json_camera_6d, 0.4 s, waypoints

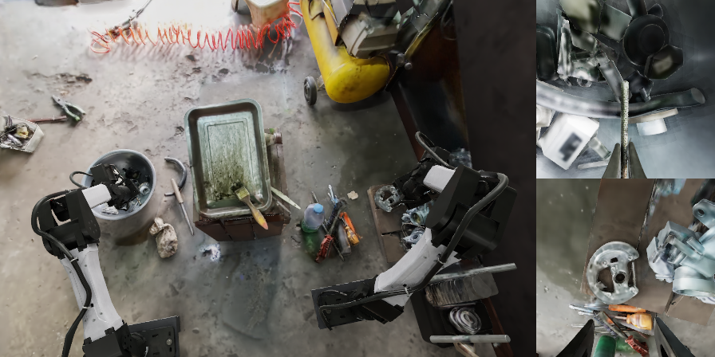R 445 55 950, 18 25 95, 40 86 -30, 52. L -524 61 1129, -4 4 100, 80 -59 6, 6. Camera 1156, 0 -32 -95
{"right": {"position": [0.445, 0.055, 0.950], "rotation": [0.898, -0.437, -0.050, 0.403, 0.863, -0.304], "gripper": 0.052}, "left": {"position": [-0.524, 0.061, 1.129], "rotation": [-0.594, -0.804, 0.010, 0.803, -0.592, 0.063], "gripper": 0.006}}

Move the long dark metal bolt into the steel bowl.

{"right": {"position": [0.445, 0.056, 0.951], "rotation": [0.898, -0.437, -0.049, 0.403, 0.863, -0.304], "gripper": 0.051}, "left": {"position": [-0.528, 0.056, 1.129], "rotation": [-0.588, -0.809, 0.002, 0.808, -0.587, 0.043], "gripper": 0.019}}
